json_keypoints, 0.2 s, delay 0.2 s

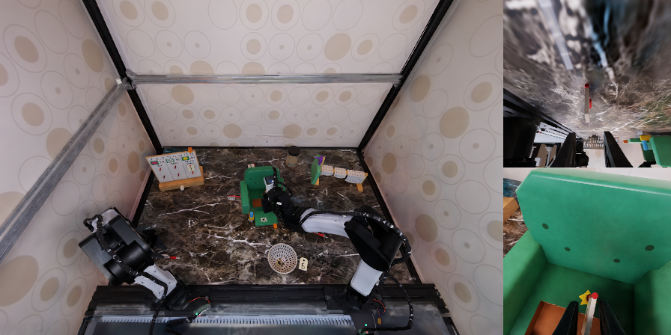R 377 -11 101, 82 29 -50, 35 -94 2, 19. L 144 395 61, -6 -52 -85, 99 -11 0, 28. Camera -123 63 884, 64 -1 -77, -1 -100 1
{"right": {"points": [278.8, -45.3, 161.2, 369.9, 7.9, 100.8, 383.5, -29.0, 101.6]}, "left": {"points": [152.0, 457.2, 163.2, 168.5, 391.9, 61.0, 120.4, 397.5, 61.1]}}

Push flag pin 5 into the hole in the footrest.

{"right": {"points": [278.8, -45.3, 161.2, 369.7, 8.5, 100.8, 383.7, -29.6, 101.6]}, "left": {"points": [151.2, 458.6, 140.7, 169.3, 393.9, 38.3, 120.8, 398.6, 38.4]}}
